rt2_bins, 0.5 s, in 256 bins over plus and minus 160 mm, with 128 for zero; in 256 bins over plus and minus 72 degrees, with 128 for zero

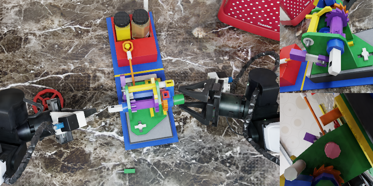R 273 -109 106, 26 94 -23, -49 -8 -87, 51. L 234 121 121, 36 -88 -30, -88 -21 -43, 0. Camera 1 -2 853, 36 1 -93, 0 -100 -1

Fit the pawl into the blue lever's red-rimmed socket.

0 143 94 124 116 112 118 116 129 128 129 128 128 128 255
